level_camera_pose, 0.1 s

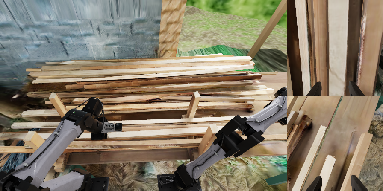R 639 561 362, 52 82 23, 41 -1 -91, 45. L -193 657 329, 23 95 23, 6 23 -97, 41. Camera 807, 0 75 66, 100 0 0
R660640341552582523541499409045 L452664332523595523506523403041

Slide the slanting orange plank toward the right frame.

L460663332525592529520524405041
